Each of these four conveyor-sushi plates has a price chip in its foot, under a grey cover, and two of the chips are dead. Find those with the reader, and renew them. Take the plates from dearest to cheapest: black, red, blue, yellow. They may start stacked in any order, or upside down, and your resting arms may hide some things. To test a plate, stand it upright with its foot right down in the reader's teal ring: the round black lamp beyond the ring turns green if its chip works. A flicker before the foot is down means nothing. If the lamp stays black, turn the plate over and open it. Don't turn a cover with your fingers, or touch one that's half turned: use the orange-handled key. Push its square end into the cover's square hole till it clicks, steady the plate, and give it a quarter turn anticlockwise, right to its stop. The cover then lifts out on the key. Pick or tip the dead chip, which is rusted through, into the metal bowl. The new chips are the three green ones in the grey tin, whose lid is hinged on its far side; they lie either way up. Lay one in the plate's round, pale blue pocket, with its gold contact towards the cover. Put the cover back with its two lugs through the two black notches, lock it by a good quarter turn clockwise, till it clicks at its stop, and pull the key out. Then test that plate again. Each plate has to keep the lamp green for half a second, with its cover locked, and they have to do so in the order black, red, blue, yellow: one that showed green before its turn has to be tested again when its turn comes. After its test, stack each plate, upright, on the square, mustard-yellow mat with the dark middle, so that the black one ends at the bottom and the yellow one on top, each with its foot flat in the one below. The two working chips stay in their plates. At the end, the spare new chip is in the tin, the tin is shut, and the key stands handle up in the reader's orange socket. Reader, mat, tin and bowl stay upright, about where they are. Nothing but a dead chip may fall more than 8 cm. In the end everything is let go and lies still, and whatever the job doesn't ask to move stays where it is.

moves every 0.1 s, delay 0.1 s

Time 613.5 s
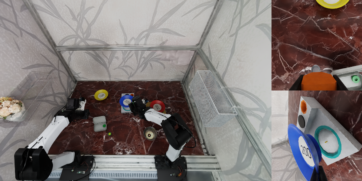C551 R486708373456566561537575445003 L401704351502587549600499499045

R500502500
R500502500
R500502500
R500502500
R500502500
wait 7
R501500498505494497497
R502499495510488494497
R502498493514483492497
R503496491516481491497
R503488493518479492497
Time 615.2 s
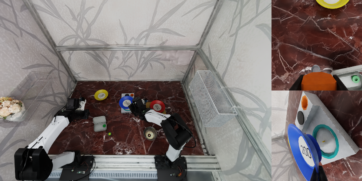C551 R487711370454566559550574456003 L401704351502587549600499499045

R502482495520478494497
R501481495521478494497
R501484493521477494497
R500486492521477493497
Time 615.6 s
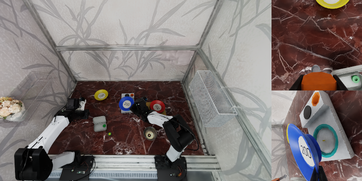C551 R488708369447561559563575479003 L401704351502587549600499499045

R500486492521477493497
R500485492521477493497
R499484491521476494497
R500485491521476494497
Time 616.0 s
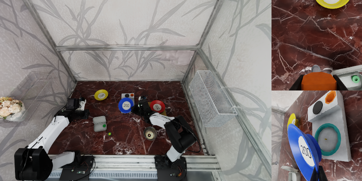C551 R488707368440557556572570505003 L401704351502587549600499499045

R500486490521476493497
R499488489521476493497
R499488488521475493497
R500488487522477494497
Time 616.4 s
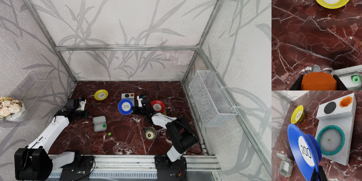C551 R489705366433553551573558536003 L401704351502587549600499499045

R501488486523479495497
R501488485525480496497
R501488486526480497497
R501487487527481497497
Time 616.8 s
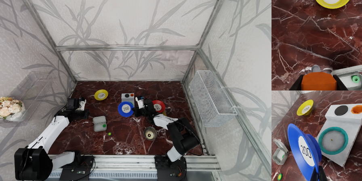C551 R490705363428550548569546556003 L401704351502587549600499499045

R501486487527481497497
R500485487528481498497 L511494499502505495490
R500485487528481498497 L522488499504510490490
R500487487528481498497 L534483498507515486490
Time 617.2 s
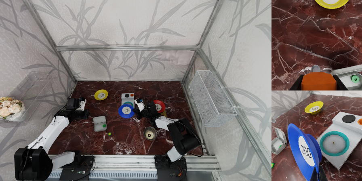C551 R491704361423543547560526575003 L403703351505587550600496497045

R500488486527481497497 L541480497508518483490
R501490486527481497497 L544481497508519482490
R501492485526481497497 L546484496507521481490
R502495483525481497497 L547486496507522481490
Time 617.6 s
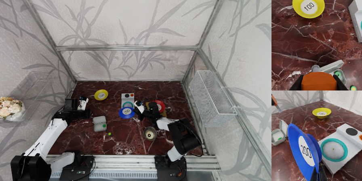C551 R491702359418536544548503588003 L414696351526580554596481481045

R502498482525481496497 L549488495507522481490
R502501481524481496497 L552490494507523481490
R502503480524481495497 L553493492506524481490
R502505481524482496497 L553497492506524481490
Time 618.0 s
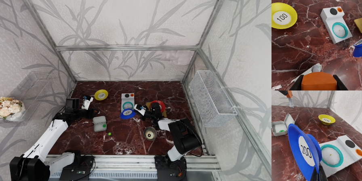C551 R492700357413530539533478592003 L428692351550569552586468461045

R502506482524484497497 L552499492506524481490
R502506483525485498497 L552503492505524482490
R502505484525486499497 L552504493505523482490
R502502484526486500497 L549503493505523482490
